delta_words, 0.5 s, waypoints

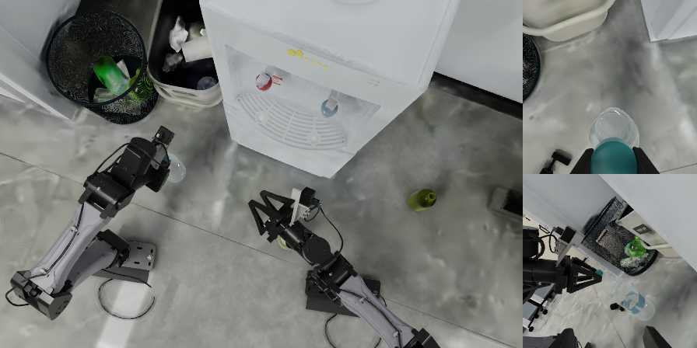R 0 1207 103, -72 2 69, 46 76 45, 53. L -239 1248 205, 28 86 42, 83 0 -55, 29. Camera 1447, 0 99 14, 100 0 0

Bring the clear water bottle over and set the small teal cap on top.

R left 37 down 6 away 20 tipaway 11 cw 4 tipright 11 open 39 L left 8 up 1 near 12 tipnear 3 tipleft 1 open 24
